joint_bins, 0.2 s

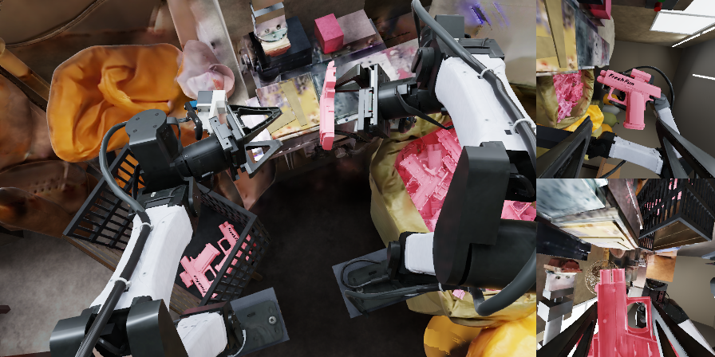R joints -24 83 53 -57 -64 84, 279 -130 114, 40 81 -44, -92 37 -14, 64. L joints -7 77 32 19 73 -70, 263 -27 143, 14 -98 -13, 10 -11 99, 81. Camera -10 0 694, 34 1 -94, -30 -94 -12

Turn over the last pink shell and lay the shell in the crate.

128 128 128 128 128 128 134 125 132 130 134 131 123 229
